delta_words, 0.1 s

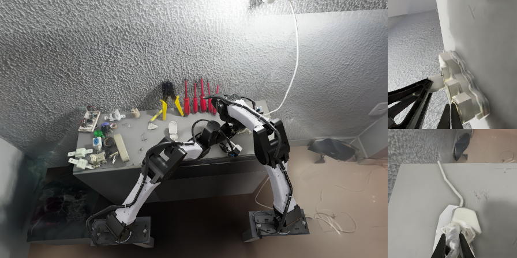R 243 930 569, 63 74 25, 20 16 -97, 14. L 196 955 547, 82 28 49, -33 94 1, 0. Camera 996, -1 87 50, 100 1 0

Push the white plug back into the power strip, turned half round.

R right 3 down 3 near 6 tipnear 2 tipleft 1 close 14 L left 9 down 10 away 2 tipnear 1 ccw 2 tipleft 2
